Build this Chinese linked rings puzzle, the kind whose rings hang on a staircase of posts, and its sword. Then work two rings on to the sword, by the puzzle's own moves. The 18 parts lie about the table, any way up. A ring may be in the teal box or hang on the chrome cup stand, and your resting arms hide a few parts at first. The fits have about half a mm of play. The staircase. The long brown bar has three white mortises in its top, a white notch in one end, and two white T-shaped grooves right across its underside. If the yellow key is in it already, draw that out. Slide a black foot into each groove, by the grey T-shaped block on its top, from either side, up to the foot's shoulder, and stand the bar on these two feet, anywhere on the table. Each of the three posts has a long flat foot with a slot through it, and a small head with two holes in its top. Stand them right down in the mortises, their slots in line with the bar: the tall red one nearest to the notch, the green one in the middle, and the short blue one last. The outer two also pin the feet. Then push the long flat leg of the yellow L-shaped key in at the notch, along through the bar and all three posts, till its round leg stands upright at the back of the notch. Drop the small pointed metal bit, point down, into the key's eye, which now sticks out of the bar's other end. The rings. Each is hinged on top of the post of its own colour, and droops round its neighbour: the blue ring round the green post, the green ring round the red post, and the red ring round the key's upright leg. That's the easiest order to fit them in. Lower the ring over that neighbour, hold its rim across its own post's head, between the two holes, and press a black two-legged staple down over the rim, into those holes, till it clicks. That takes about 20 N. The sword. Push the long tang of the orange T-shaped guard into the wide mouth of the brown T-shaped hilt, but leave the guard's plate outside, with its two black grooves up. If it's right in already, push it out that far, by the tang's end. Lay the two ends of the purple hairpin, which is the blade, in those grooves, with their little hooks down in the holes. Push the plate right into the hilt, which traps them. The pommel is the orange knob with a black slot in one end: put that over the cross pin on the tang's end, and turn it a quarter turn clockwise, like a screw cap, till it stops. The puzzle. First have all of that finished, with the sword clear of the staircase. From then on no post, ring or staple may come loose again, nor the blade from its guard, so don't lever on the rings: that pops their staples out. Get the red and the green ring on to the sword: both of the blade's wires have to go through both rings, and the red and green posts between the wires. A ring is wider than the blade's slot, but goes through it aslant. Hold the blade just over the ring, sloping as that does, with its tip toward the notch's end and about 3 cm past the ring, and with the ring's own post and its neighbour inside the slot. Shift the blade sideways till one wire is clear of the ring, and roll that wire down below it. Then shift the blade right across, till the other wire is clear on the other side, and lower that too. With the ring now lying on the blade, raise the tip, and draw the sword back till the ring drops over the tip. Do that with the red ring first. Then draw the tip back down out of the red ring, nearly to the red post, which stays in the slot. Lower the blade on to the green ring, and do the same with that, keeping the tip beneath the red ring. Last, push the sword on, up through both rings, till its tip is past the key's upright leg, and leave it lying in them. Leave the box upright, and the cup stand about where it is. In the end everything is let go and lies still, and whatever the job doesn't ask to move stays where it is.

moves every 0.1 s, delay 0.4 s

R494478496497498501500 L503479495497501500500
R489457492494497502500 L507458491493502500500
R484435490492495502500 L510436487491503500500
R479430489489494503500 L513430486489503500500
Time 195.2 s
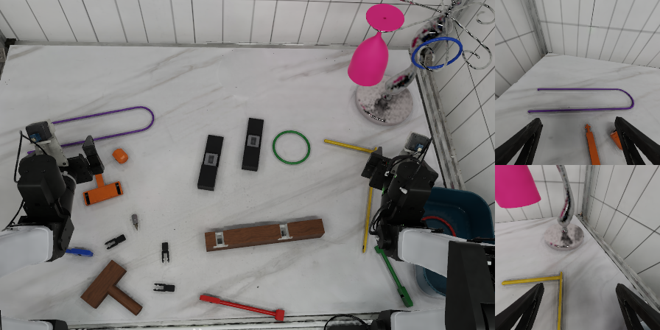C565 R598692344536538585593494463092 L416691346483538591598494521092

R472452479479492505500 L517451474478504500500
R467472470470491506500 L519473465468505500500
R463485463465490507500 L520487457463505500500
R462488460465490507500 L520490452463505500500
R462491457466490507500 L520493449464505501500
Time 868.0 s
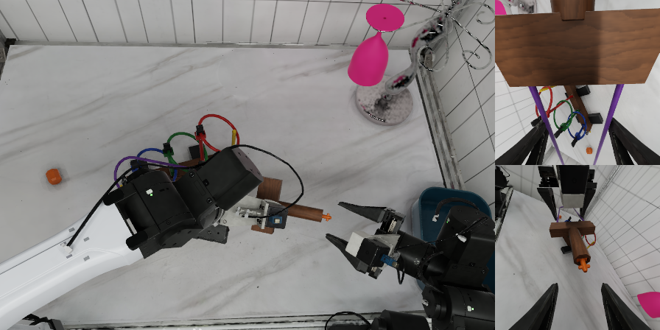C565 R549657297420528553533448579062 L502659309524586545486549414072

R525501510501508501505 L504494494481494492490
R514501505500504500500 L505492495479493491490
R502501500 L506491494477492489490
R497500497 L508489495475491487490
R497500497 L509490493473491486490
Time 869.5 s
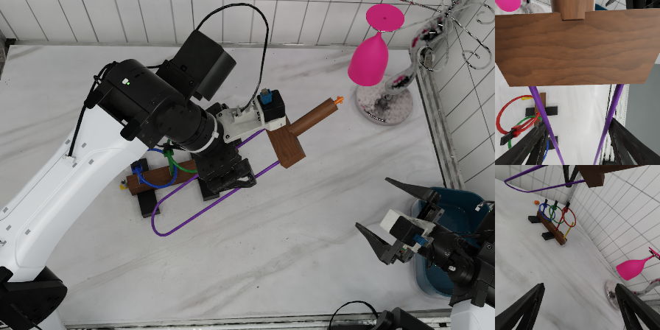C565 R566657304432529568548448570090 L510645316557582500527481405072

L518487498472492481490
L517490498472492481490
L516488499473492481490
L516483499474492480490
L515475498476492479490
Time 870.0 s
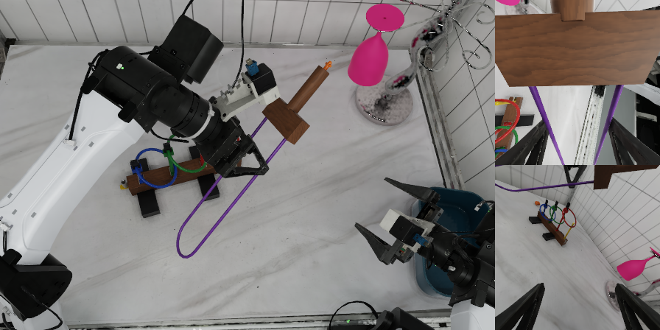C565 R565657304432529568549448571090 L514641317572568488533451419072

L513469497478492477490
L512466496479492477490
L512466497480492476490
L512467499480492476490
L512469501480492477490
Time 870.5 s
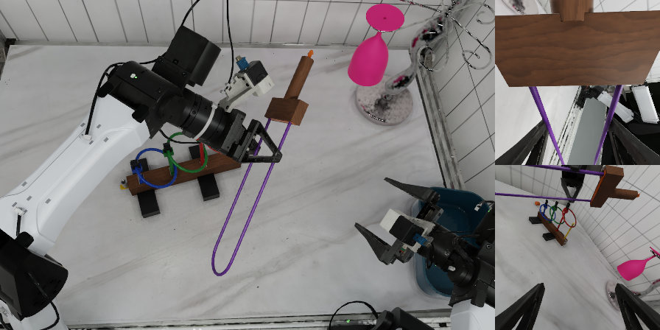C565 R565657304432529568549449571090 L520645320584551482534423445072

L511470501481493477490
L511470501483493477490
L507469496490496481490
L504470495495498484490
L504472493498499486490
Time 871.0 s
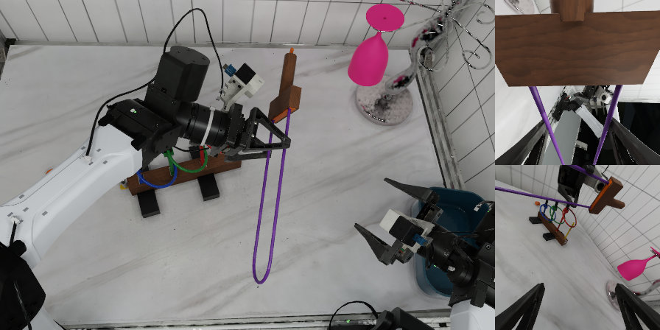C565 R565658304432529567549449571090 L524645322595528487524406476073

L503481492498499488490
L503489493496498489490
L503492494496497490490
L503492495497497491490
L502492496499499493490
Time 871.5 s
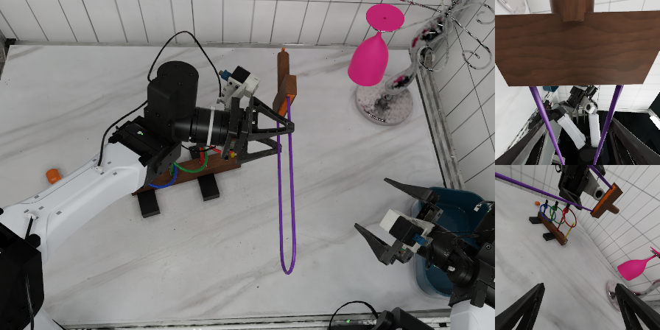C565 R565658304432529567549449571090 L527642325599510492510401494073

L501493496501500495490
L501496496502500497490
L501499496
L500500496
L500500496
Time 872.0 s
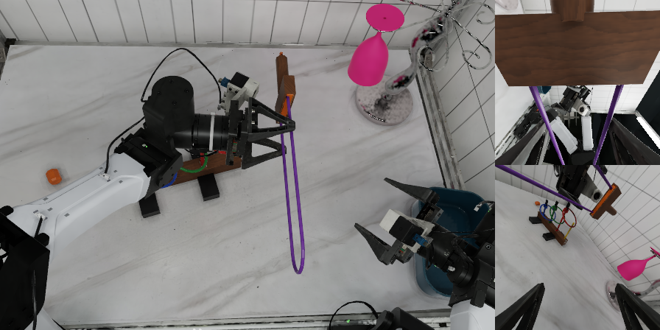C565 R565658304432529568549449571090 L528641324600502495502400500073

L500500497
L500498497
L500498498
hold
L499498500
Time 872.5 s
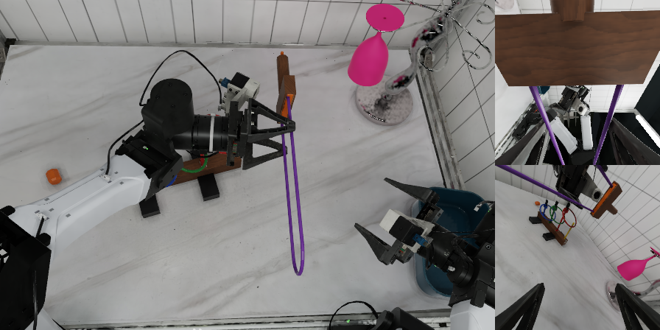C565 R565658304432529568549449571090 L528641323600500495500400499073

L499498500
L499498500
L499498500
L499498500
L499498500
L499498500
L499498500
hold
L499498499
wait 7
R493495500507498497500
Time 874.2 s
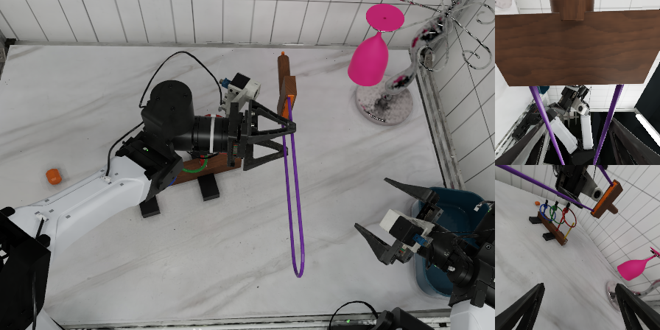C565 R565658304432529568549449571090 L529640323600500495499400499073

R486490501515495494500
R481486502520493492500
R482481505523493491500
R484479508523494491500
R485479509524495490500
R485477509525496490500
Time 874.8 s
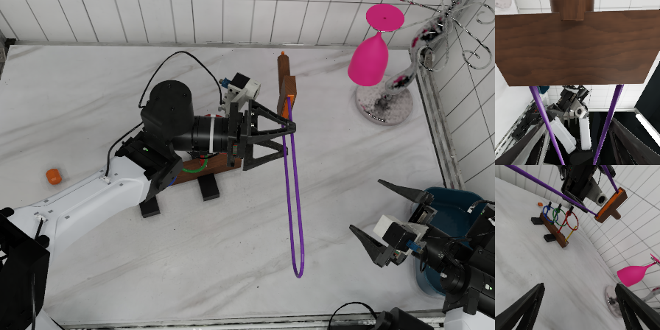C565 R562657303429525566543442569090 L529640323600500495499400499073

R486476509526497490500
R486476510527497490500
R486476510527497490500
R485476509528497490500
R485478510528497490500
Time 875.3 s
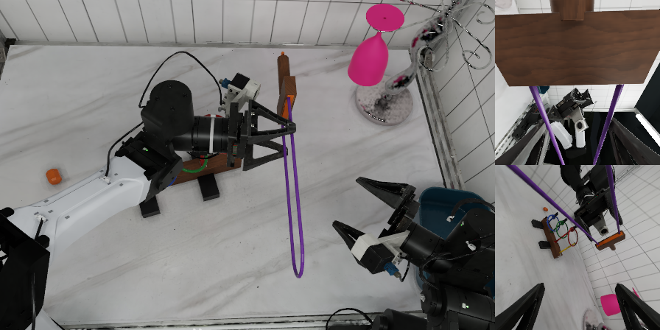C565 R552652302421514560526420554090 L529640323600500495500400499073

R485480511528498490500
R486480511527498490500
R487480510526498491500
R488479510526499491500
R493480509521501494500
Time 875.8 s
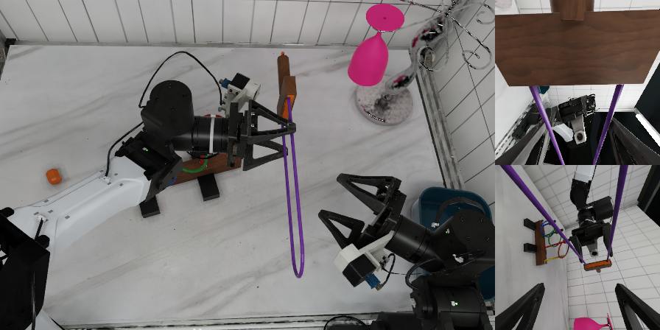C565 R543645302415505552512405529090 L529640323600500495500400499073

R499480508516503496500
R503482507511504499500
R504483507508504499500
R504485507507504500500
R504486507506504500500
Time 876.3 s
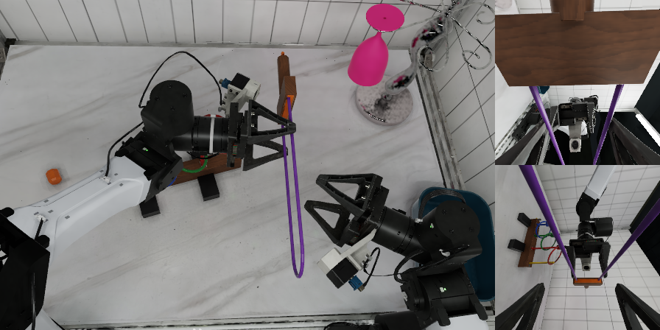C565 R537643303411502545502400508090 L529640323600500495500400499073

R503489506504504500500
R502494504502503500500
R501497503
hold
hold
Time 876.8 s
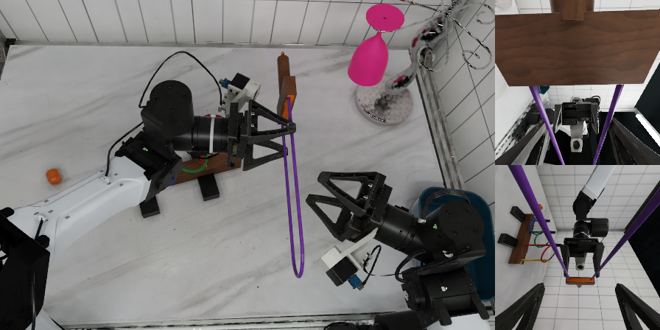C565 R537640304411499546501400501090 L529640323600500495500400499073

hold
hold
hold
R492499504
R485499508
